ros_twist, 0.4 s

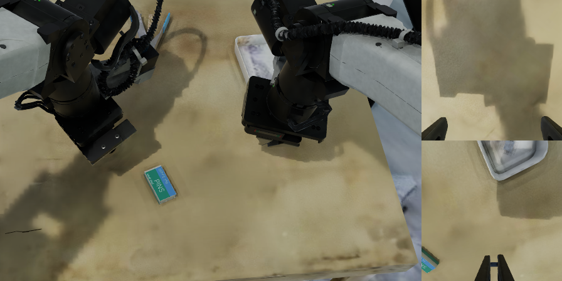R 367 -192 71, 9 4 -100, -22 -97 -6, 8. L 401 44 52, 19 -13 -97, -80 -60 -7, 93. Camera -2 8 703, 49 -16 -85, -8 -99 14

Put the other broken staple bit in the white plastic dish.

right_twist: {linear: {x: 0.172, y: -0.044, z: -0.012}, angular: {x: 0.06, y: -0.33, z: 0.00}}
right_gripper: {position: 0.004}
left_twist: {linear: {x: 0.000, y: 0.000, z: 0.000}, angular: {x: 0.00, y: 0.00, z: 0.00}}
left_gripper: {position: 0.094}
